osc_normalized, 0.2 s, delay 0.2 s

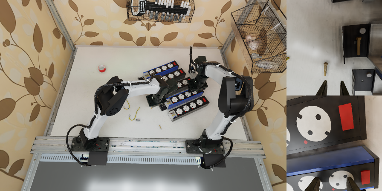R 331 -278 59, 8 2 -100, 23 -97 0, 40. L 240 -39 40, 12 7 -99, 35 -94 -3, 21. Camera -184 17 884, 50 1 -87, 2 -100 0

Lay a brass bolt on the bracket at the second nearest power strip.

[0.000, 0.000, 0.000, 0.000, 0.000, 0.000, 0.16, 0.006, 0.022, -0.013, -0.004, 0.015, -0.009, 0.55]
